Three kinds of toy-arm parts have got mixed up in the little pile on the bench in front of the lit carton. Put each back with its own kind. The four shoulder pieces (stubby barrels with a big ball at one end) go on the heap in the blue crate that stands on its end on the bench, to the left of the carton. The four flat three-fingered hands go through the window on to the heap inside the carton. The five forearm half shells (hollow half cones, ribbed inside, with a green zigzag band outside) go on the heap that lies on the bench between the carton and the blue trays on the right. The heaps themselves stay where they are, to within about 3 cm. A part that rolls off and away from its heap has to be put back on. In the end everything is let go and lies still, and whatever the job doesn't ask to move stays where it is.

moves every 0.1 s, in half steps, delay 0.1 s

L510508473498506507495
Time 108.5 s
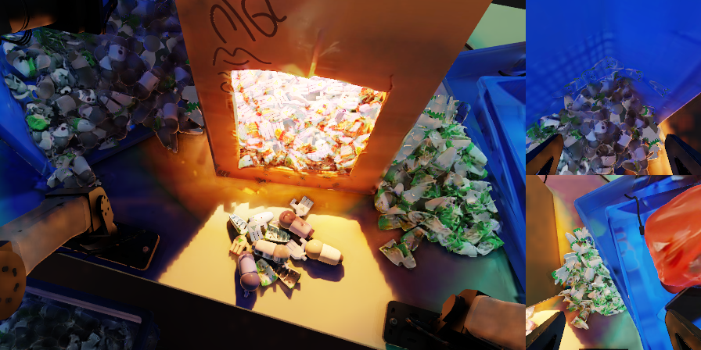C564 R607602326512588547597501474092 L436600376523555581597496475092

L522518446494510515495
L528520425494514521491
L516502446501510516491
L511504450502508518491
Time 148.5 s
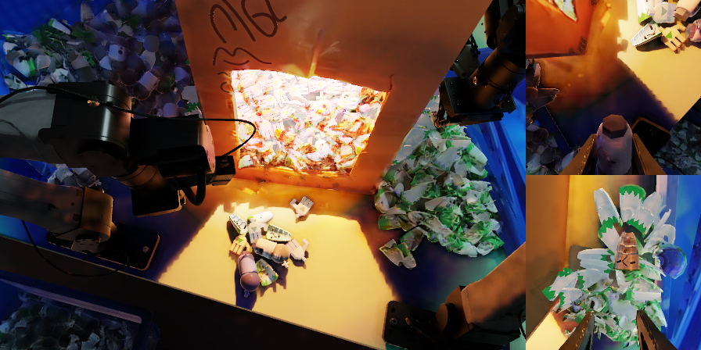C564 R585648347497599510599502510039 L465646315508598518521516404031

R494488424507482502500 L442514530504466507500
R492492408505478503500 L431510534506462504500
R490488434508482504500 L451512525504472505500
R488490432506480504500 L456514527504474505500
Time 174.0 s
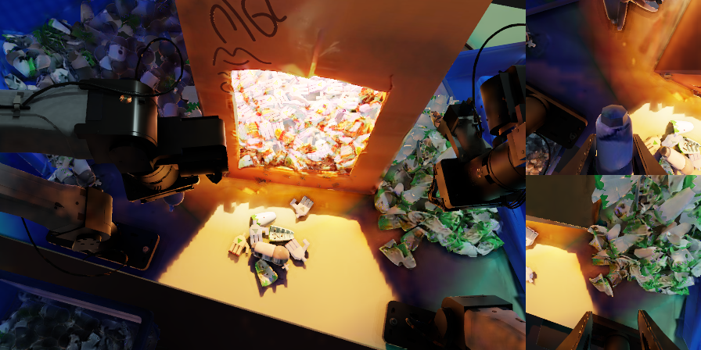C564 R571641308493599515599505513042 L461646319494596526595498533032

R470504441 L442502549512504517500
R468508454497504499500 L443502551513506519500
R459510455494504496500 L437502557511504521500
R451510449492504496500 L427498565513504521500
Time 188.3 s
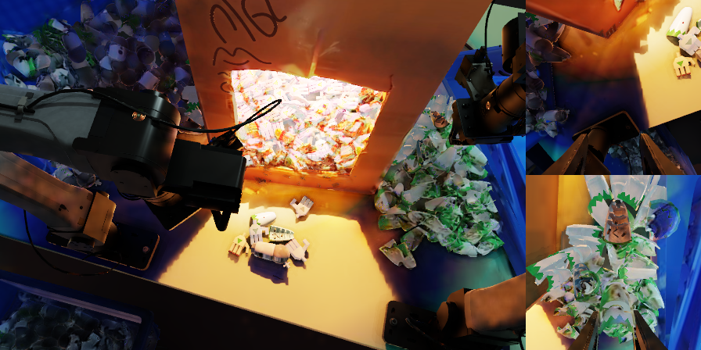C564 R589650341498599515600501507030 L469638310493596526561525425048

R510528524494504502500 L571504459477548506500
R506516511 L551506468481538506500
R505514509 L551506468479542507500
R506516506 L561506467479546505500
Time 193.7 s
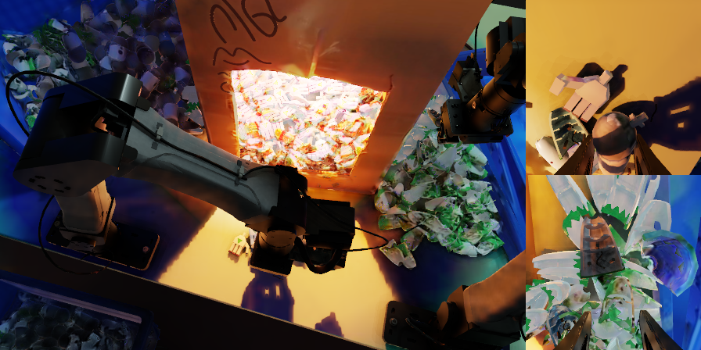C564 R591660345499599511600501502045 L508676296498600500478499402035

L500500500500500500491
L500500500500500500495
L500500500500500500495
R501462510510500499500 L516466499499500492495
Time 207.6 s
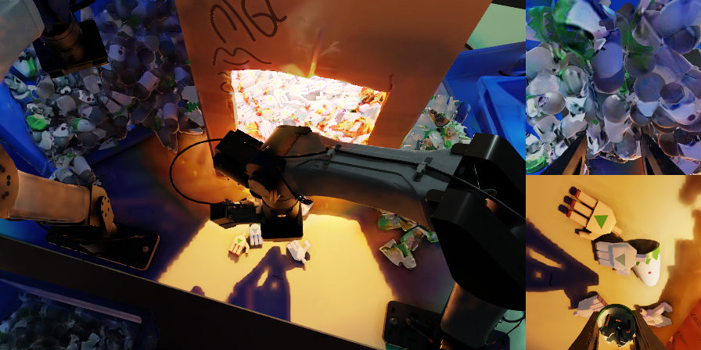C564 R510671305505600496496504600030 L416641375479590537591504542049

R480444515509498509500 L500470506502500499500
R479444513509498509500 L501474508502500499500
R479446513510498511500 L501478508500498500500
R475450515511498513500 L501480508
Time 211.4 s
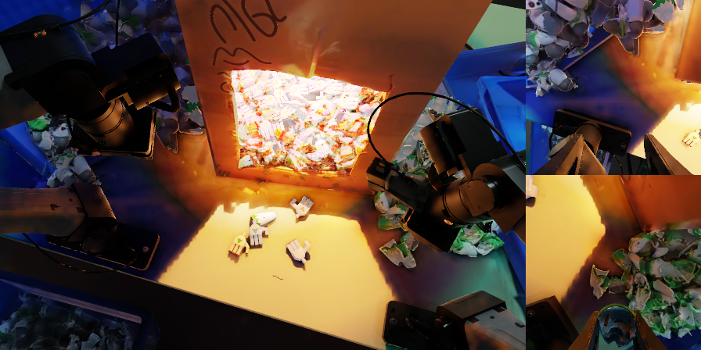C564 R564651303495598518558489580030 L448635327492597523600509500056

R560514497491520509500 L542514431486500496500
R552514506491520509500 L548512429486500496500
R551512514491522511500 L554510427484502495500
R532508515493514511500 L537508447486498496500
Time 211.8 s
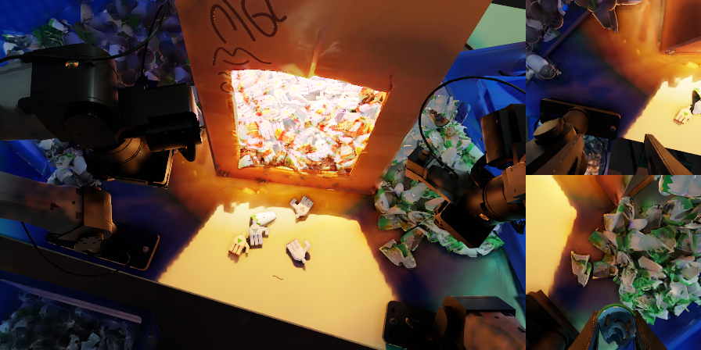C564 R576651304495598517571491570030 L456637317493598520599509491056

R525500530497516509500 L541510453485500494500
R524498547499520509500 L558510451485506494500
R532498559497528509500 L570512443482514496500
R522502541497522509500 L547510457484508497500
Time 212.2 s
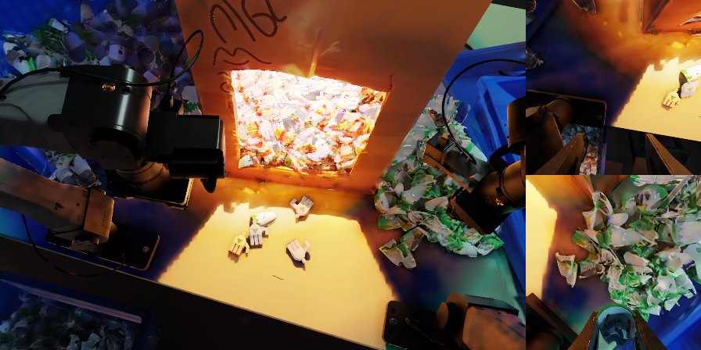C564 R581650309494598516577494564030 L464638309495599515599508486056

R518504542497526509500 L549516463484510497500
R517506551497530509500 L561520467484514497500
R522506566495538510500 L575526465480522498500
R517508545495532510500 L547520471483520499500
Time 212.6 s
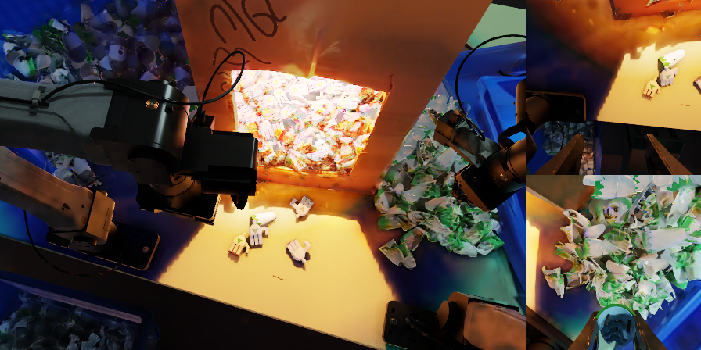C564 R585649317494598516583496556030 L475641305497599510598505481056

R515512544496534508500 L544530475485522499500
R513514546496534508500 L546538478487524498500
R515516552494534508500 L548548480487526500500
R515518544494532506500 L536544482488524502500
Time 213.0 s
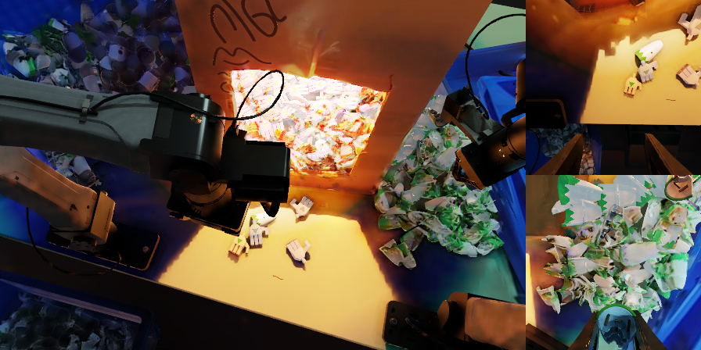C564 R587650325494599516590498544030 L484646302499600506596502472056

R512520536496530506500 L521542487489520504500
R511524528495528504500 L509540489491516503500
R511526521495526504500 L501540491493514504500
R510524518494522502500 L491540492494512506500
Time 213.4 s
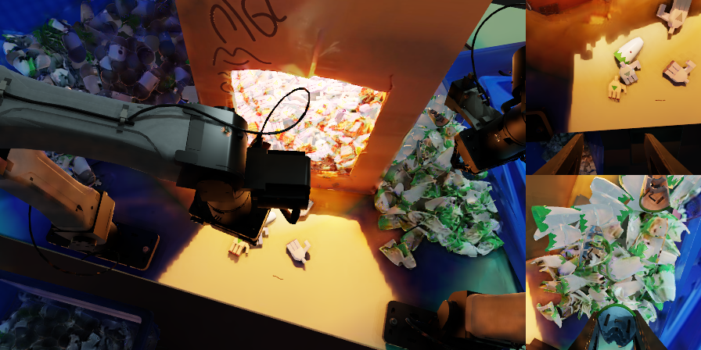C564 R588651330494599516594500534030 L491650301502600503593499464056

R510522516494520502500 L487540494494510508500
R508520516494518502500 L487538494494510508500
R508522516496518501500 L489536493494510508500
R506522517496516501500 L489536493494508506500
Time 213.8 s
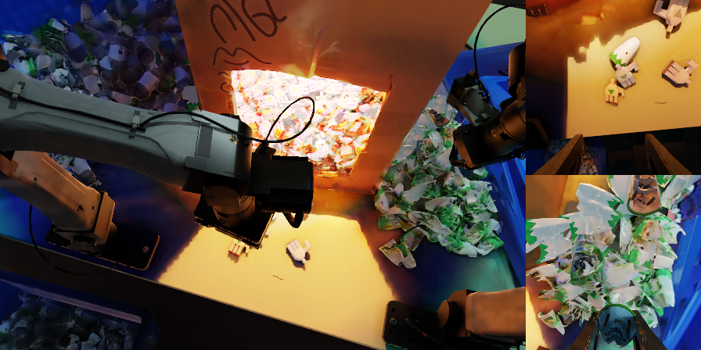C564 R589653332495599515596501527030 L492654301502600503592500461056

R504520513494514502500 L487534494494508506500
R503518509494512502500 L484528495494506508500
R503516508496508501500 L484524495494506508500
R502514506496506501500 L484520495494504506500
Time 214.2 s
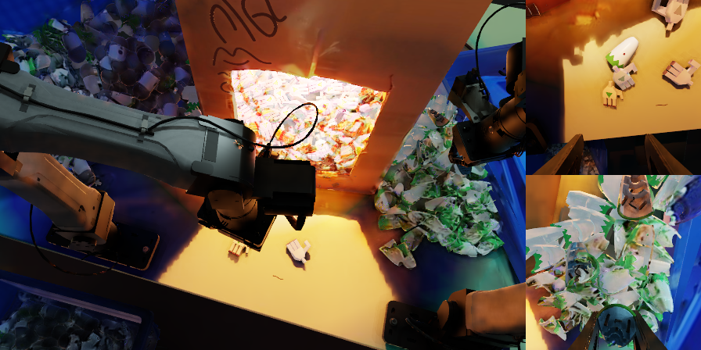C564 R589654334495599515597501523030 L492656300501600502592500460056

R501514504496506501500 L484520495494504506500
R501514504496506501500 L484518495494504506500
R501512504 L484518495496504506500
R503508501 L488514496495502504500
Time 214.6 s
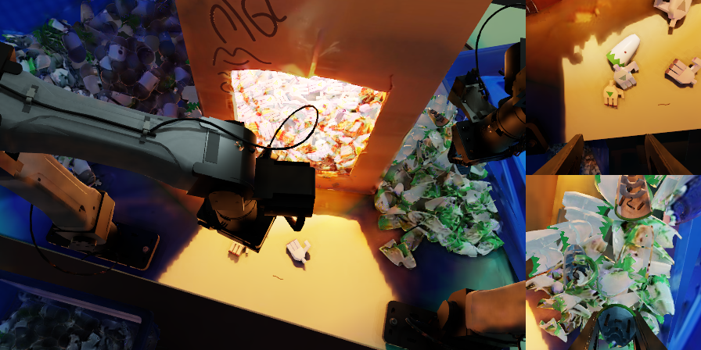C564 R590655334495599514598502521030 L492657300500600502591501459056

L493510498
L496504499
hold
hold
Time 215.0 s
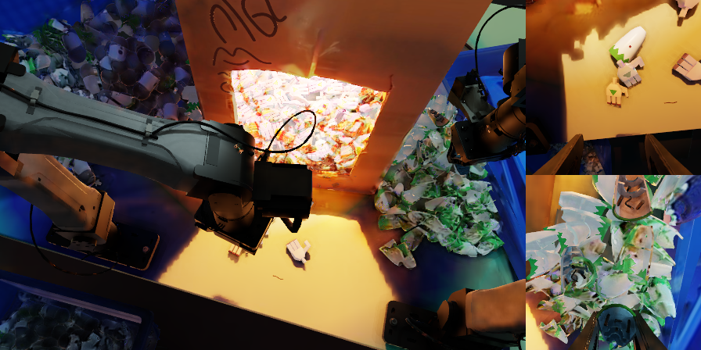C564 R590656334495599513598502520030 L490658299498600500591501458056

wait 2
R500508500500502500500 L503528503502496499500
R500514500500506500500 L506558504502492499500
R501522496498508501500 L501578504501488504500
R498530488494510502500 L493570504503488508500
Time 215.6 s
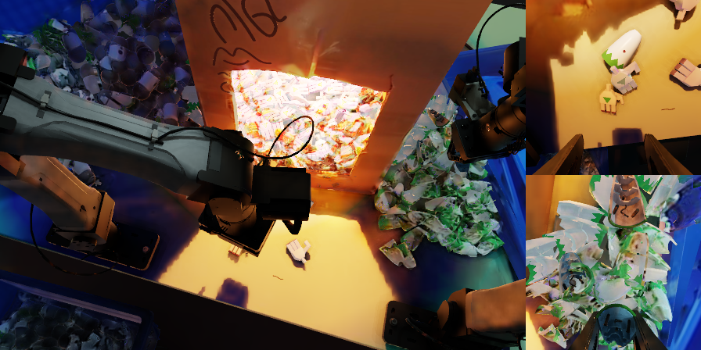C564 R590656336496599516598501519030 L492664300501600499591498458056

R496538482491512503500 L493554504502490506500
R496538480491512503500 L495538504501492504500
R496534480491510503500 L497532503501494504500
R496524480492506503500 L494530502501494504500
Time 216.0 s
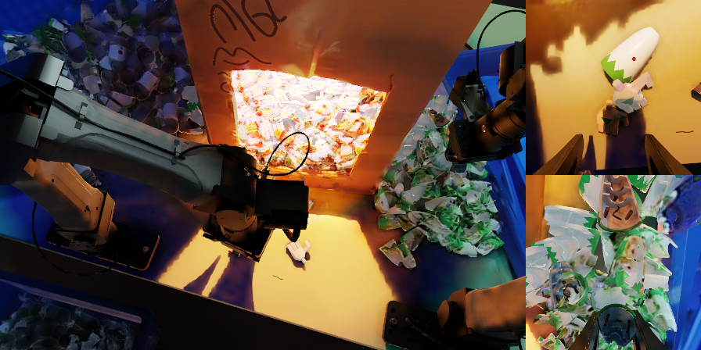C564 R590659337496599516599502513030 L492673300500600499592500461056

R494520483492504503500 L496530501501494504500
R494518483494502500500 L494528502501494504500
R494516483494500500500 L496526501501494504500
R494516481494500500500 L494520502
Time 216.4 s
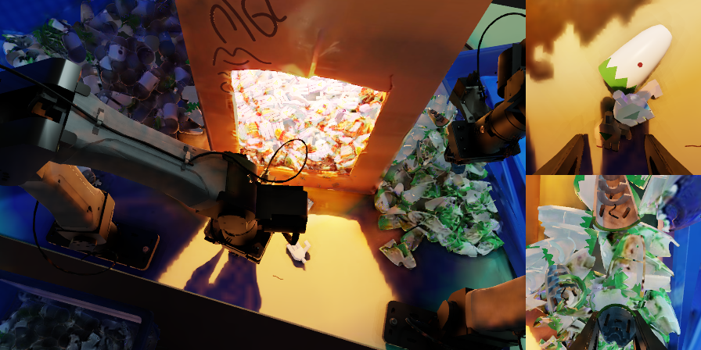C564 R590660337496599516599502511030 L491677300500600499592500461056

R494516481494500502500 L496512501
R496512487 L496508501
R496508489 L499506503
R496508489496500501516 L499506503501496502495
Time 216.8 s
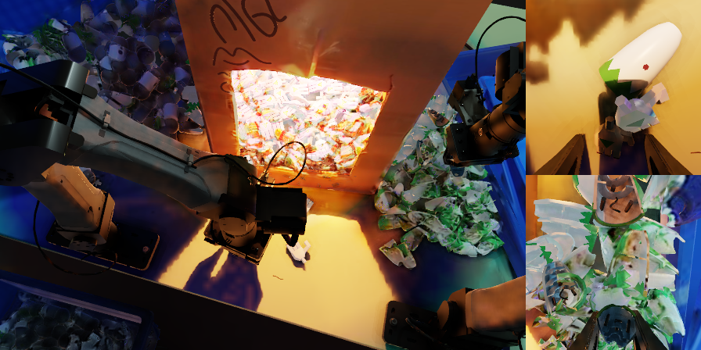C564 R590660336496599515599502511030 L491678300499600499592500461056

R496508489496500501516 L499506503501496502495
R498502494496500501509 L498506501501496502491
R501494504 L498504501501496502491
R503492508 L498502501503496501491
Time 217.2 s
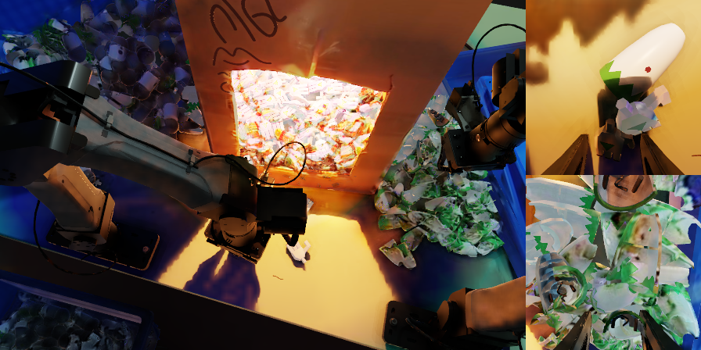C564 R590662333496599512599503511045 L491679300499600499592501462046

R501492510 L500500500502498499491
R503492509 L500500500502500499491
R503492509 L500500500502500499491
R503492509 L500500500502502499491
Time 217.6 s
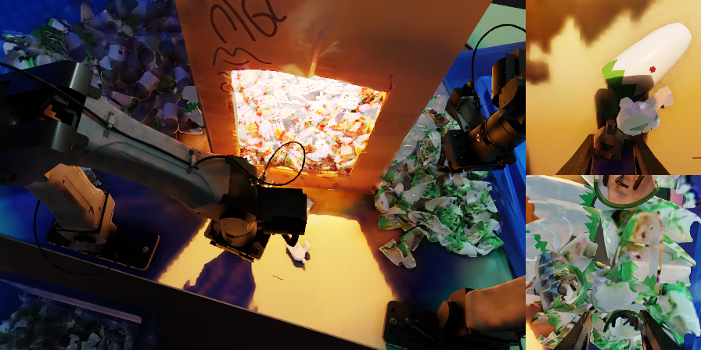C564 R590662333496599511599503511045 L491679300499600499593501464034

R503494508 L500500500502502499491
R501496504 L500500500502502499495
L501500502502502499495
R503464509509500497500 L518468503501500491495
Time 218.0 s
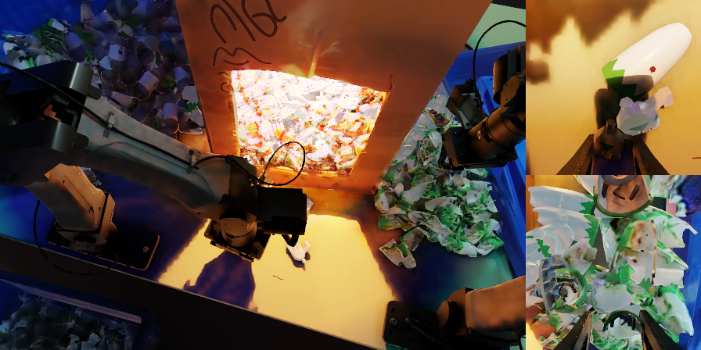C564 R590662334496599512599503511045 L491679300499600499593501464034

R504430520518500496500 L534436501501500483506
R504416518520500496500 L534408501500500481500
R504416511518500496500 L535386499499502479500
R502442499508500499500 L525406498499502485500
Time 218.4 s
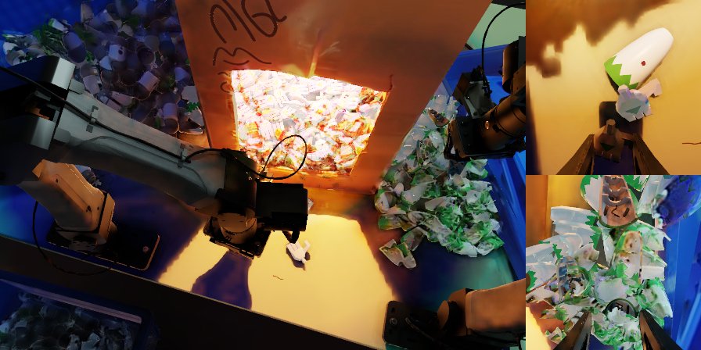C564 R590654336497599516599502511045 L491673300500600500593500464034

R500468494502500499500 L516436499499502492500
R499482492498500501500 L508456499499500498500
R501486491498500501500 L506460500499500498500
R500488494498500501500 L510460499499502498500
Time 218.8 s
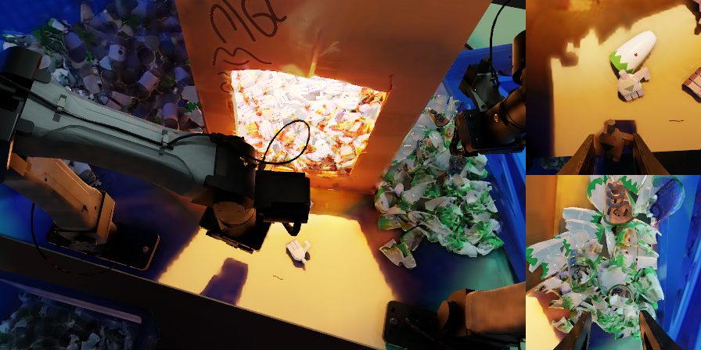C564 R590649335496599515599502511045 L491666300499600500593501464034

R502492493496500501500 L510462499
R503494495 L512466498501502496500
R504496499 L515472499500502494500
L517472501499500492500
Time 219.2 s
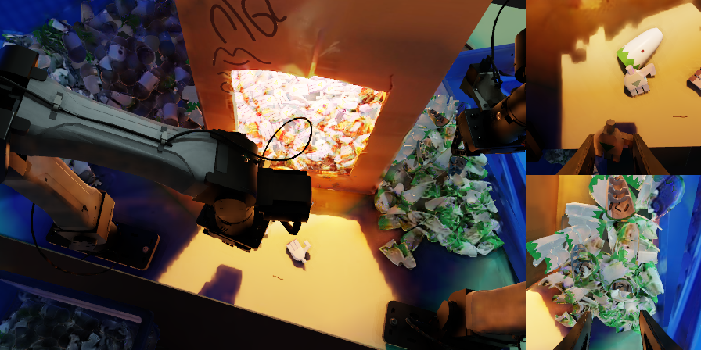C564 R590648334496599513599503511045 L489664300496600500593504464034

L516474499499500492500
L518474498499502492500
L518474498499502492500
L515480499499500492500
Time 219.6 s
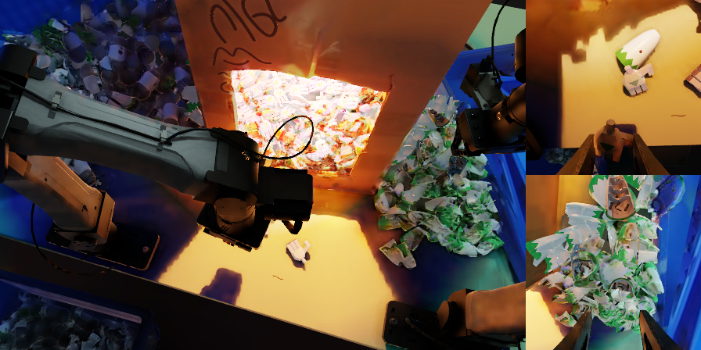C564 R590648334496599513599503511045 L490663300497600500593503464034

L506486498
L502490499
L502494499
hold
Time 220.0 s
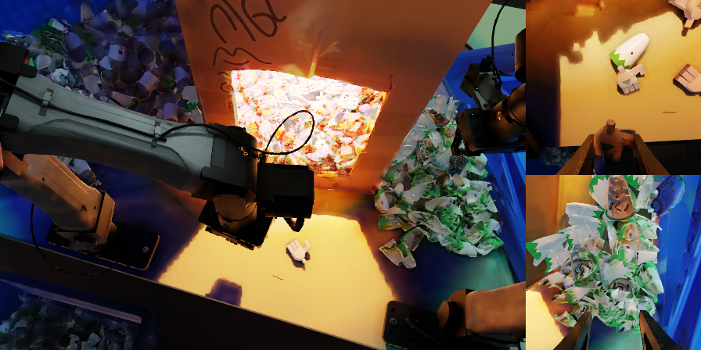C564 R590648334496599513599503511045 L491661300499600500593501464034

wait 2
L513492527515500499500
L525486555529498499500
L524488553529498499500
L523494568535496503500
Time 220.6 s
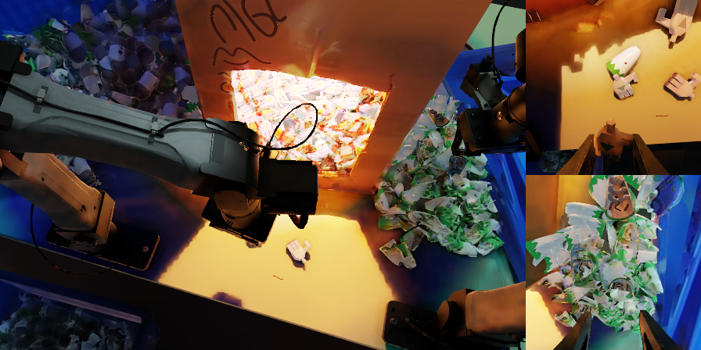C564 R590648334496599513599503511045 L494658303503600507593500464034

L521498582540496508500
L519502570535496505500
L519498576540496506500
L523496583544496504500
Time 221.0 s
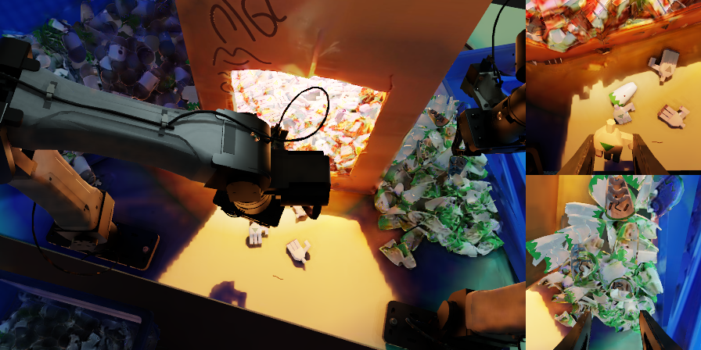C564 R590648334496599513599503511045 L498655313504597523594504467034

L522498573537496504500
L520496578540498506500
L526492584544498504500
L524496572537498504500
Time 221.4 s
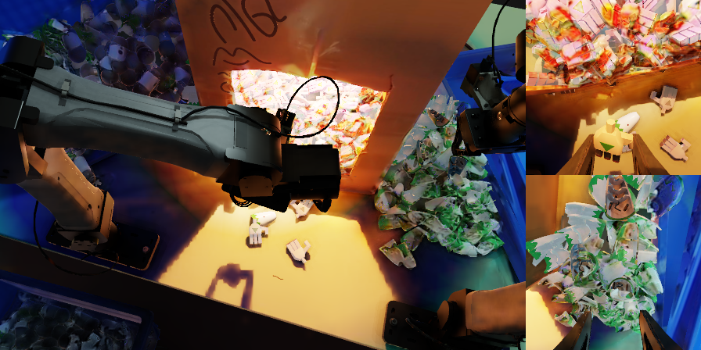C564 R590648334496599513599503511045 L502652323504591540595509470034

L522496577540498506500
L524492585544496504500
L520496571537498504500
L517492577542498505500
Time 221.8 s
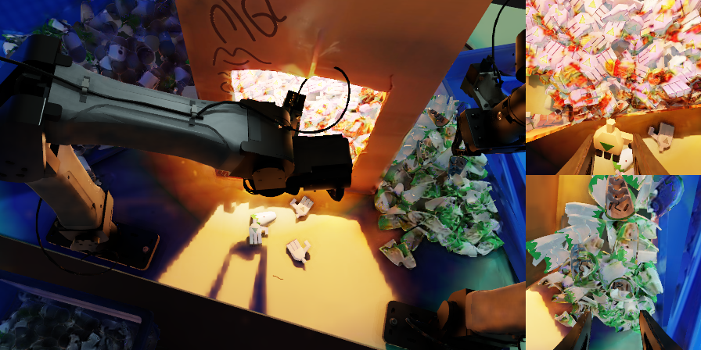C564 R590648334496599513599503511045 L506649333505583556596512474034

L520490584546498504500
L509498571537496509500
L502502575540496512500
L506500580546496510500
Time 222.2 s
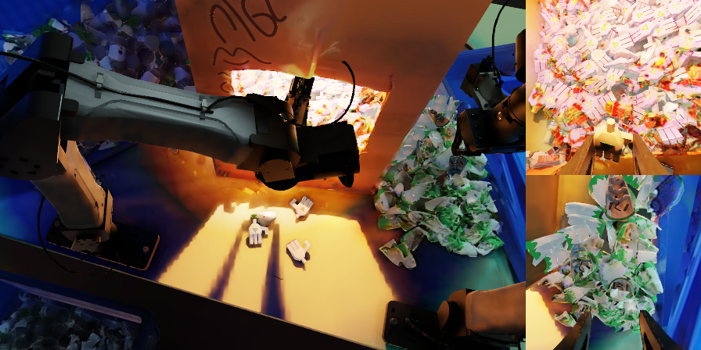C564 R590648334496599513599503511045 L511645343508571570597511478034

L496508565536496513500
L479528562533496523500
L481540557530498520500
L477546558528498520500
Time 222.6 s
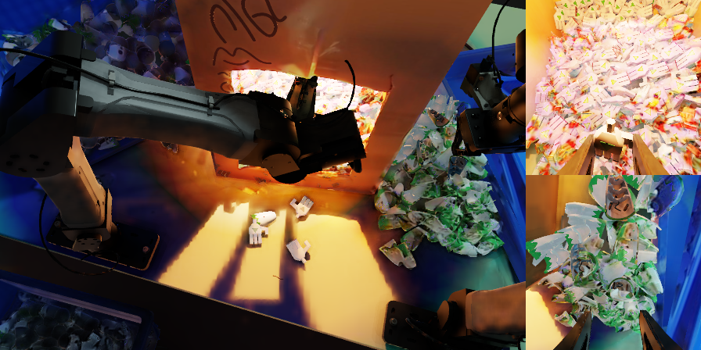C564 R590648334496599513599503511045 L515642353511556582598508482034

L472544541521498525500
L472550528515498527500
L477554520510498524500
L477558518507498521500
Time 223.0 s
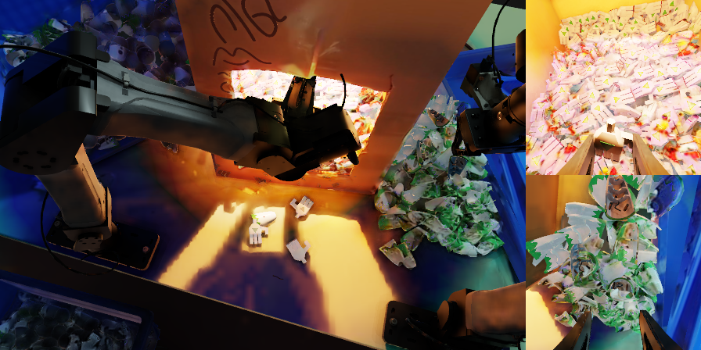C564 R590648334496599513599503511045 L515643358510548587598510483034

L476558516506498519500
L475554515506496519500
L477554514504496520500
L477554514506496517500
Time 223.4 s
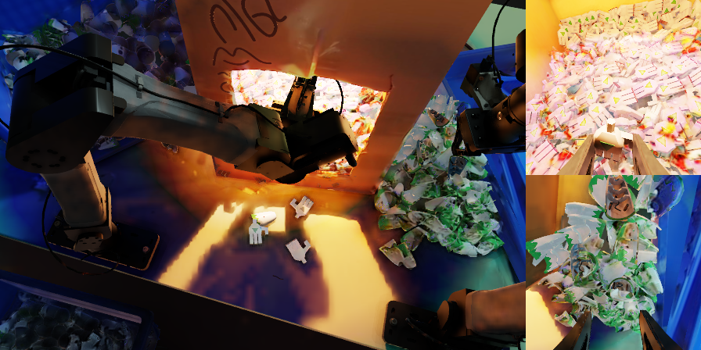C564 R590648334496599513599503511045 L515646360510545589598512483034

L477552514505498515500
L474546511504498518500
L473542509501498521500
L475538508500496519500
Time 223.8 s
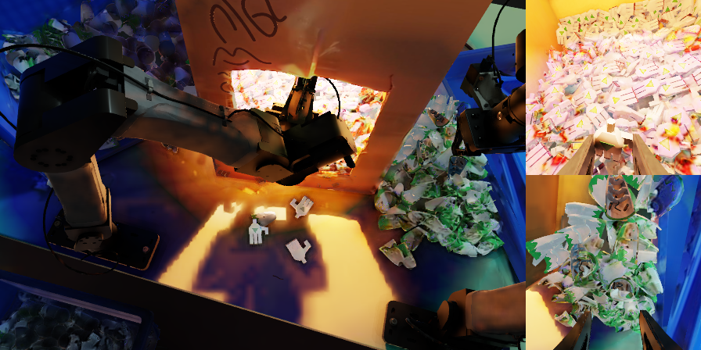C564 R590648334496599513599503511045 L515648361510543590598512483034

L477538508501496516500
L479538507501496515500
L479536507501496515500
L482530504500498513516
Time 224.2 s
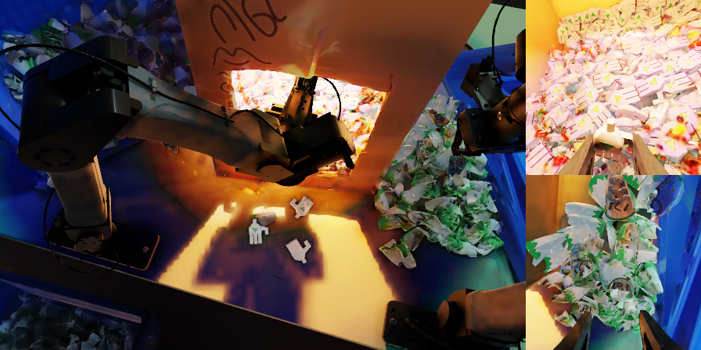C564 R590648334496599513599503511045 L514650361508544590598515484034

L488518502501498508516
L494508502501500504509
L496504501
hold
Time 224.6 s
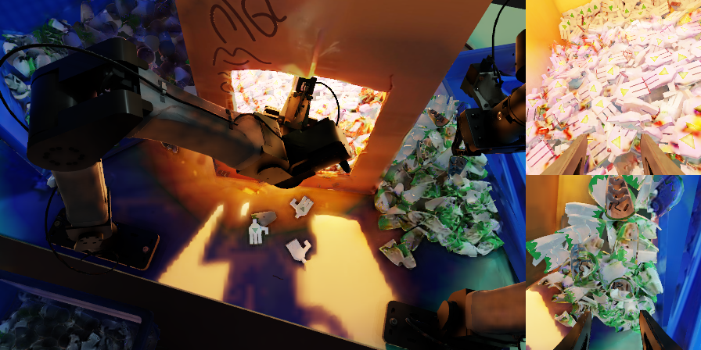C564 R590648334496599513599503511045 L512653362505544590597519485049

hold
hold
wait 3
L507466489501502496500
L514432478501502491500
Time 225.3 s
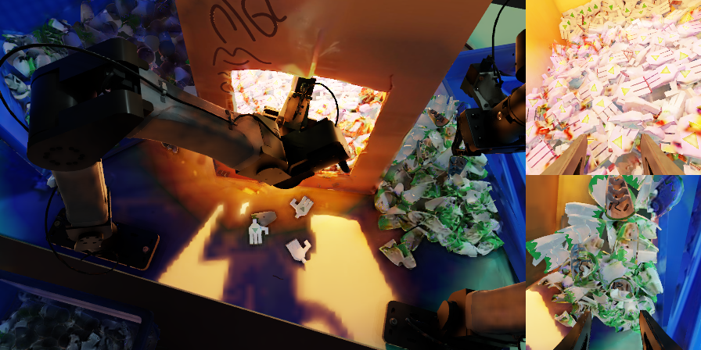C564 R590648334496599513599503511045 L512653362505544590597520485049

L516422454496502487500
L529410435491498473500
L524434420482494466500
L514466417477488461500
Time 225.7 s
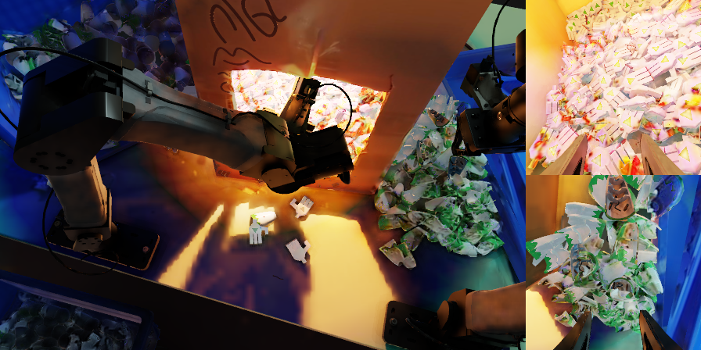C564 R590648334496599513599503511045 L510648355501548588594529483049

L508486423473486463500
L504490418468484462512
L501492413463482464512
L501492422466484467505
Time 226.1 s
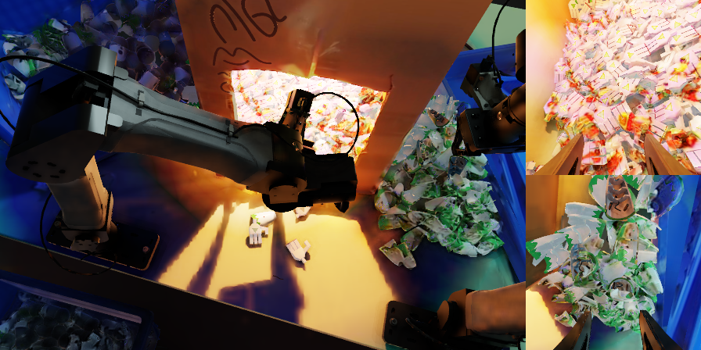C564 R590648334496599513599503511045 L507649344499557582596524485058

L500486418463480466500
L493478410458478470500
L501474426465482470500
L501466422462480468500
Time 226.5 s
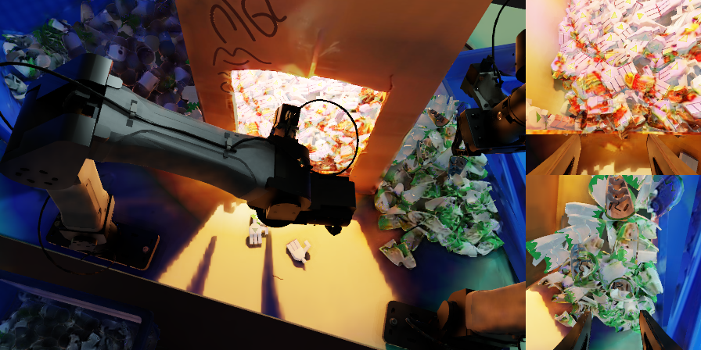C564 R590648334496599513599503511045 L503650333495569572598519489061

L493458416458478474500
L499460427465482476500
L499458422461480473500
L491458417456478477500
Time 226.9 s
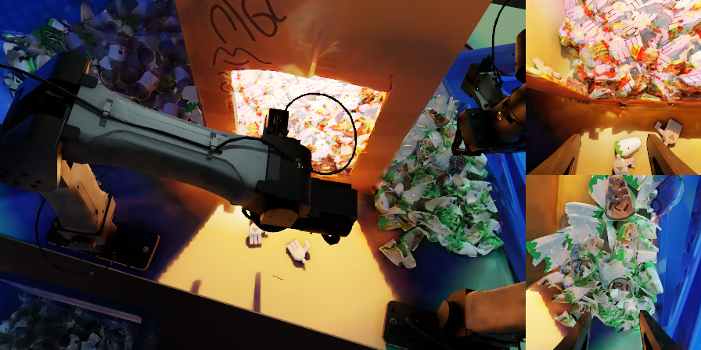C564 R590648334496599513599503511045 L500648323493579561599513495061

L489458405450476477500
L493462397447474475500
L499494403451472479500
L505518414456472483500
